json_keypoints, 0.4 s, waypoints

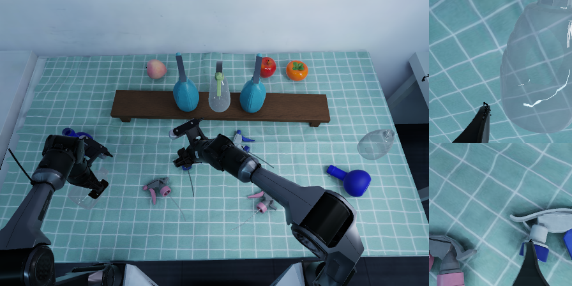R 342 64 120, 37 38 -85, 55 -83 -13, 46. L 248 369 121, -5 27 -96, -51 -83 -21, 98. Camera 22 -18 857, 43 1 -90, -1 -100 -2
{"right": {"points": [297.6, 18.5, 222.3, 323.3, 91.7, 124.9, 359.7, 36.9, 116.0]}, "left": {"points": [253.5, 337.0, 236.4, 217.7, 319.7, 108.7, 278.0, 418.3, 133.1]}}

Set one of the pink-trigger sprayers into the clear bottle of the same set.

{"right": {"points": [277.1, 59.2, 215.6, 283.1, 125.5, 110.6, 321.1, 73.6, 100.2]}, "left": {"points": [253.4, 337.0, 236.2, 217.0, 319.0, 108.4, 278.2, 418.9, 133.0]}}
